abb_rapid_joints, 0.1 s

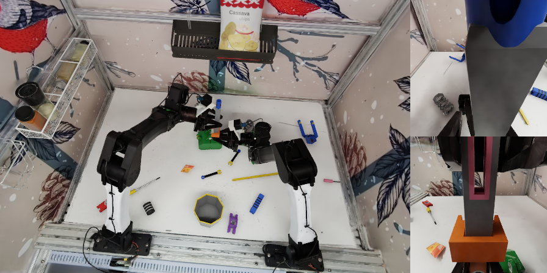R joints 18 136 71 71 -73 5, 419 -4 115, -1 100 1, 100 1 -1, 16. L joints -19 119 91 -7 67 32, 428 -8 213, 0 -97 -24, -100 0 2, 33. Camera -92 14 935, 53 3 -85, 8 -100 1
T_ROB_R: MoveAbsJ [18.2,136.5,70.9,70.7,-73.2,4.9], vmax, fine, tool0;
T_ROB_R: g_MoveTo 15.9;
T_ROB_L: MoveAbsJ [-18.7,118.8,90.9,-6.5,67.5,31.6], vmax, fine, tool0;
T_ROB_L: g_MoveTo 32.9;

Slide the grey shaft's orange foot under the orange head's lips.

T_ROB_R: MoveAbsJ [18.2,136.4,70.9,70.8,-72.7,5.7], vmax, fine, tool0;
T_ROB_R: g_MoveTo 0.0;
T_ROB_L: MoveAbsJ [-18.6,118.4,90.2,-5.0,68.0,30.5], vmax, fine, tool0;
T_ROB_L: g_MoveTo 33.3;
